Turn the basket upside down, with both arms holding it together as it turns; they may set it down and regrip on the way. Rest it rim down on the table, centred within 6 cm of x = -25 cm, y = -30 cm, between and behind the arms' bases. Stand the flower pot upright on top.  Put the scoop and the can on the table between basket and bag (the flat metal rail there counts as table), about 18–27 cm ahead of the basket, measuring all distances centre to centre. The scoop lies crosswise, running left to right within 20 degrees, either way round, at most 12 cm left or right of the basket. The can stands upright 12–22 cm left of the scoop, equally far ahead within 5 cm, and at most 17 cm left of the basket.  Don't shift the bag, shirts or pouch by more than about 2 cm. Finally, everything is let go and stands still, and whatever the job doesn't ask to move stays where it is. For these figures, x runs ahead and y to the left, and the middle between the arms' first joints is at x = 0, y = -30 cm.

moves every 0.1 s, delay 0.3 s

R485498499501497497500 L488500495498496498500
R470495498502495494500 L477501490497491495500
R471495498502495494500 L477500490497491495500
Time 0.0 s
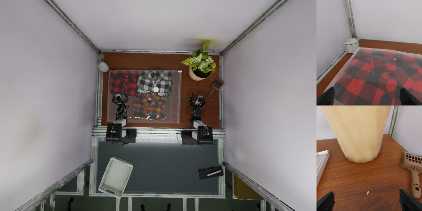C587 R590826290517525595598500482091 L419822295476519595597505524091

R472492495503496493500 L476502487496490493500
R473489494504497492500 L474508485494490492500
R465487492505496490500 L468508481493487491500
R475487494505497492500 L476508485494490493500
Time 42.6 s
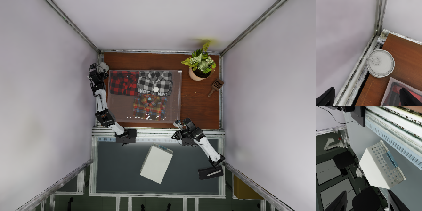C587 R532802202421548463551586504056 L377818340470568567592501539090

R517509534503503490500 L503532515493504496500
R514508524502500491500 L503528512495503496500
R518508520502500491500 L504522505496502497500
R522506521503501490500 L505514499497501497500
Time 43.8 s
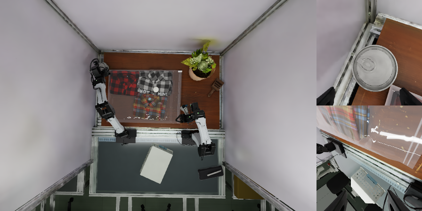C587 R545813235431570480572569492056 L378832347480578559594500533090

R534504523501505485500
R528503516500504487500
R529503516501504487500
R531502518501505486500
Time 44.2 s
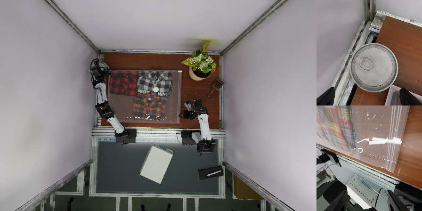C587 R553816243438577486578561488056 L378834347480578559595499532090

R536502525501507485500
R529501518500505487500
R529502518500505487500
R531502518500506487500
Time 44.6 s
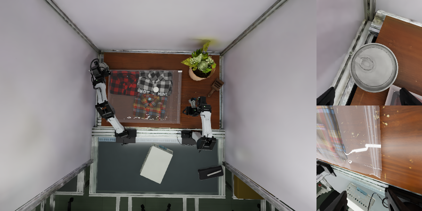C587 R561818251446584492584552483056 L378834347480578559595499532090

R537502524501508485500
R531501519500507488500
R531501519500507488500
R533501520500507487500
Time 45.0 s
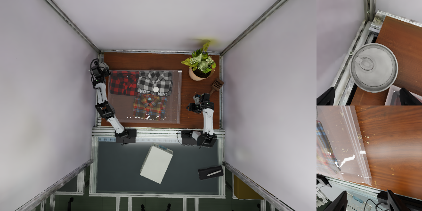C587 R570819259455589498588543478056 L378834347480578559595499533090

R537502524500508486500
R531501518500506488500
R532501518500507488500
R534501519500507488500
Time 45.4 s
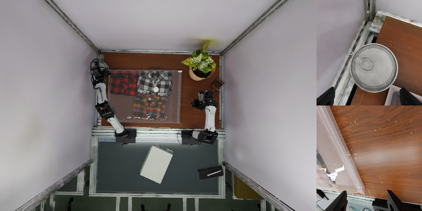C587 R579821267465594503589535472056 L378834347480578559595499533090

R539502523501508487500
R533501518500507489500
R533502517500507489500
R535502519500507489500
